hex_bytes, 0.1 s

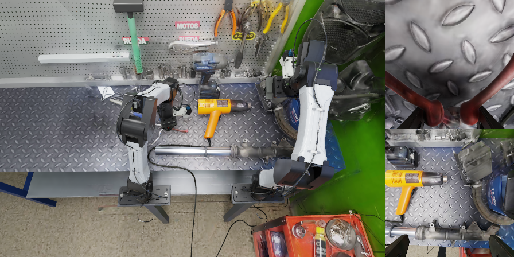R 306 628 486, -1 88 48, 100 0 3, 92. L -116 920 515, -6 100 -7, 31 -5 -95, 58. Camera 949, 0 88 47, 100 -1 0

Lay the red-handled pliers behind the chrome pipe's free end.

800800800800800800000800800800800800800D12
